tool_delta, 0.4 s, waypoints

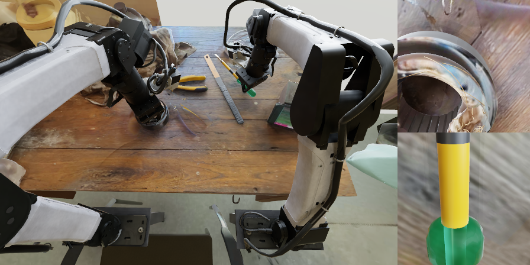R 165 529 386, -2 100 3, 83 0 56, 22. L -142 459 262, 8 99 9, 59 2 -80, 67. Camera 559, -1 92 38, 100 1 0

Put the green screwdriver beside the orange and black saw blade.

R497499524501499500478 L496508568497495500496
